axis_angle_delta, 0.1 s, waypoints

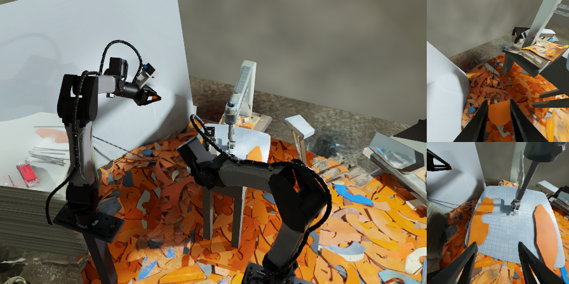R 242 -12 67, 80 20 -56, 26 -97 3, 65. L 510 312 27, 64 -55 -54, -62 -78 6, 35. Camera -572 -317 1003, 67 24 -70, 35 -94 1

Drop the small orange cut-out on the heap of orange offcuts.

right position: 1.0 2.7 -0.2; rotation: 0.54 -0.83 -0.12 3.2; gripper: 6.4
left position: 0.8 0.3 2.3; rotation: 0.18 -0.94 -0.28 4.3; gripper: 2.9
